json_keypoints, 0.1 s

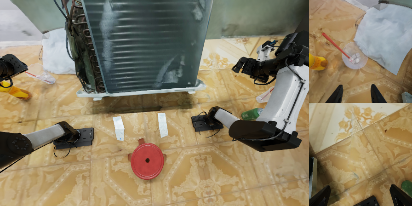R 184 -498 251, 45 -18 -88, -46 -89 -4, 95. L 298 531 226, 58 26 -77, 48 -87 7, 43. Camera -82 7 696, 32 -11 -94, -12 -99 7
{"right": {"points": [130.1, -475.4, 356.4, 209.8, -446.6, 253.9, 157.6, -548.5, 248.7]}, "left": {"points": [228.5, 499.1, 318.3, 313.6, 502.9, 228.1, 283.3, 558.2, 223.9]}}

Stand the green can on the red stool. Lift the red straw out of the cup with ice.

{"right": {"points": [102.5, -484.5, 336.4, 189.3, -476.1, 236.0, 118.0, -565.8, 232.3]}, "left": {"points": [232.7, 524.3, 298.7, 330.6, 549.3, 226.9, 292.2, 597.2, 218.0]}}
